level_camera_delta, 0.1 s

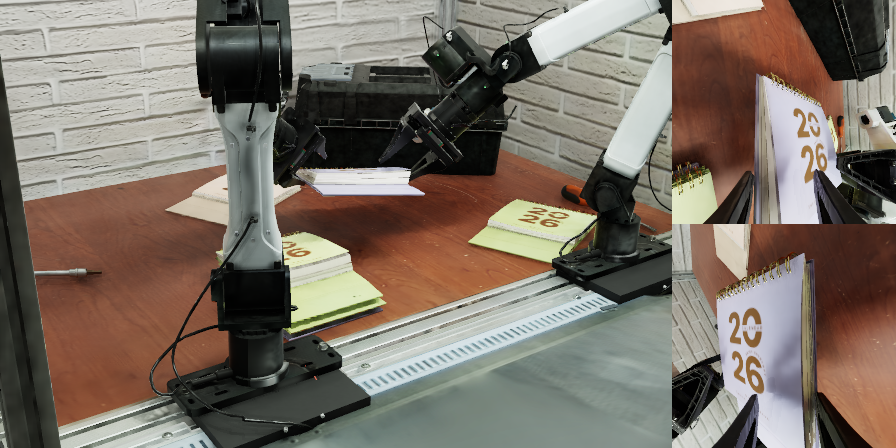R 98 433 1249, -72 69 -6, 70 72 -3, 46. L -38 421 1218, 44 61 66, 62 -74 27, 46. Camera 563, 0 39 92, 100 -1 0

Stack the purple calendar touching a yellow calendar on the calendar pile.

R435459453502488517499 L488486429503501492499
